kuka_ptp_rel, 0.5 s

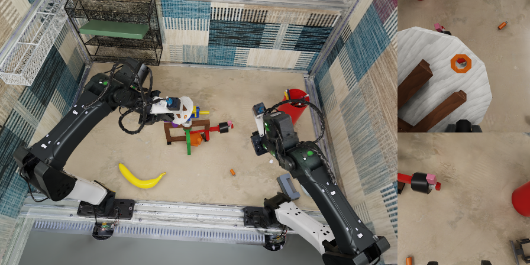R joints 30 46 57 -56 14 -3, 225 -223 247, 70 12 -71, 36 -91 20, 32. L joints -29 80 87 -67 30 64, 242 77 284, 13 -65 -75, -97 9 -24, 12. Camera -184 -28 946, 49 1 -87, 6 -100 2

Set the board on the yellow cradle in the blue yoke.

R: PTP_REL {A1 -0.22, A2 0.13, A3 0.19, A4 -0.25, A5 -0.42, A6 0.00}
R: GRIP(32.6)
L: PTP_REL {A1 0.02, A2 -0.03, A3 -0.02, A4 0.04, A5 0.20, A6 0.13}
L: GRIP(0.0)
